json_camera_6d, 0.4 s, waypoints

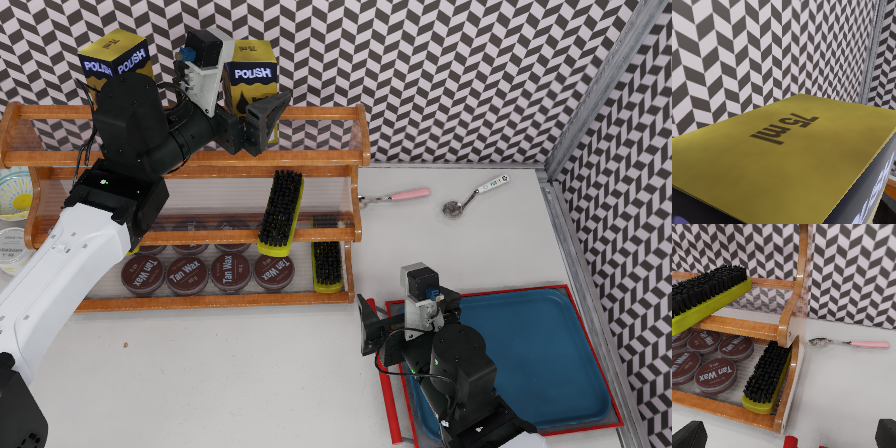R 80 98 800, -34 -62 71, 94 -23 25, 92. L -103 -183 734, 66 -61 44, 75 59 -31, 92. Camera 895, 9 -55 -83
{"right": {"position": [0.080, 0.098, 0.800], "rotation": [-0.008, -0.753, -0.658, 0.942, -0.226, 0.248], "gripper": 0.092}, "left": {"position": [-0.103, -0.183, 0.734], "rotation": [0.072, -0.538, -0.840, 0.747, 0.587, -0.312], "gripper": 0.092}}

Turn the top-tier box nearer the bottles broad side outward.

{"right": {"position": [0.080, 0.098, 0.800], "rotation": [-0.008, -0.753, -0.658, 0.942, -0.226, 0.248], "gripper": 0.092}, "left": {"position": [-0.109, -0.172, 0.742], "rotation": [0.085, -0.565, -0.821, 0.748, 0.580, -0.322], "gripper": 0.093}}
